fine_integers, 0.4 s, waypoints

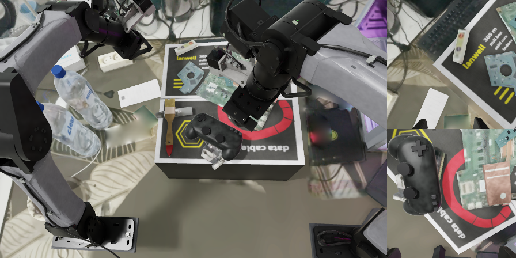R 263 -60 173, 10 14 -98, 81 -59 -1, 92. L 476 208 118, 40 -42 -81, -75 -66 -3, 45. Camera 1 -4 701, 36 11 -93, 4 -99 -10
26333,-5994,17318,-27183,-13785,-2339,9200,47636,20806,11779,25368,-11666,8337,4499

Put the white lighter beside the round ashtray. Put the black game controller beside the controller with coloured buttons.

24460,-712,12078,-27333,-15507,203,9200,52046,15476,7145,23545,-13745,7254,4474
